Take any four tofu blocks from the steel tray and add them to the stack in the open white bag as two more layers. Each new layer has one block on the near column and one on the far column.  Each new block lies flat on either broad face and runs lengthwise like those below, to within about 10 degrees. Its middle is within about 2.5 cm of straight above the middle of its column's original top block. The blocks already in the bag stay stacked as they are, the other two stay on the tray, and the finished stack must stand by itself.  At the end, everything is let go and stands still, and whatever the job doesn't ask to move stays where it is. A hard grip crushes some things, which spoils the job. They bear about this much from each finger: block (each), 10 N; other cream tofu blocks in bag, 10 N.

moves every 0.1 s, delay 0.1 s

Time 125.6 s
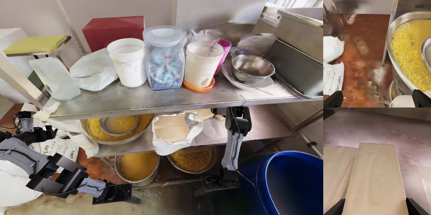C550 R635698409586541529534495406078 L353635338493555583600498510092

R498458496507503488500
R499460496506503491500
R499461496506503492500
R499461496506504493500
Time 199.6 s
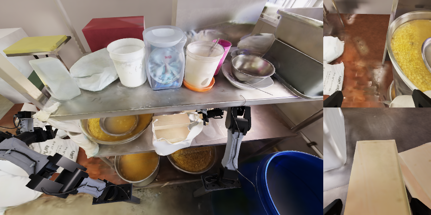C550 R560700394416553510513501599092 L353635338493555583600498510092

R502507499500499496500
R502506499
R502506499
R501505499
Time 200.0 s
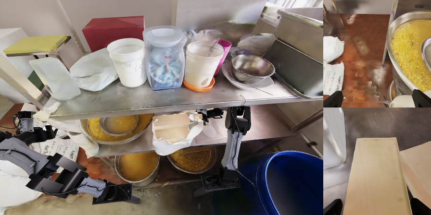C550 R560701394416554510512500599092 L353635338493555583600498510092

R501505499
R501505499
R501505500
R501505500
R501504500
R501504499
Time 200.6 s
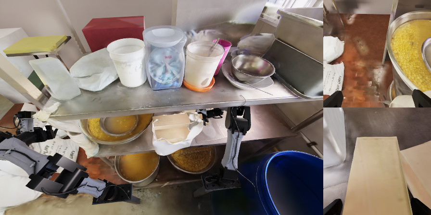C550 R560701394417555510511500599092 L353635338493555583600498510092

R501504500
R501504499
R501503499
R501503500
R501503500
R501503500
R501503499
R501503500
R501503500
R501502501
R501502501499501500495
R501502501499501500495
R501501500499501501495
R501501499498501501495
